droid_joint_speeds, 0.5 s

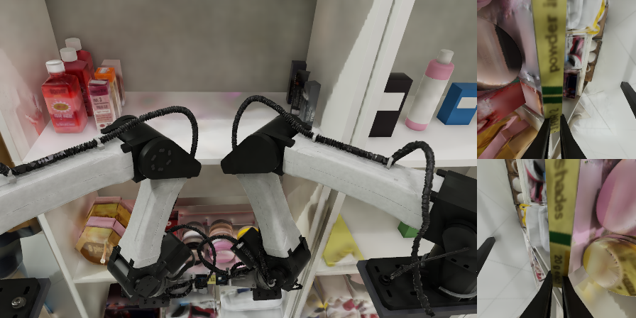R joints 47 184 64 52 22 -48, 256 -131 23, 52 1 -86, 86 0 52, 13. L joints -49 183 66 50 -22 47, 257 114 24, 53 -2 -85, -85 2 -53, 14. Camera -230 13 769, 79 -11 -60, -10 -99 5

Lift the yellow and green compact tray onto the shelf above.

[-0.01, 0.00, 0.00, -0.01, 0.00, 0.00, 1.00, 0.00, 0.01, 0.00, 0.01, 0.00, 0.00, 1.00]
